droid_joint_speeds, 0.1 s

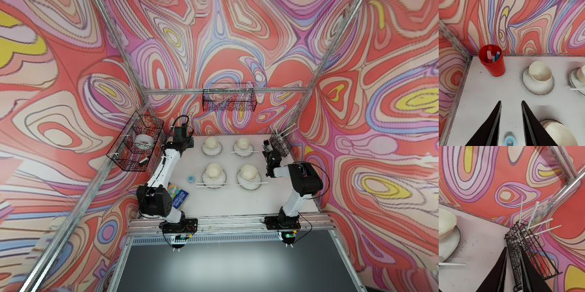R joints 5 104 39 63 19 -33, 481 -320 166, 97 -24 -3, -19 -82 55, 20. L joints -7 88 84 -36 -6 -5, 447 271 264, 77 0 -64, 1 -100 0, 30. Camera -125 76 882, 64 -2 -76, -3 -100 0

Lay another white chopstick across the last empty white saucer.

[-0.25, 0.32, 0.35, 0.13, -0.13, 0.12, 0.78, 0.00, 0.00, 0.00, 0.00, 0.00, 0.00, 0.67]
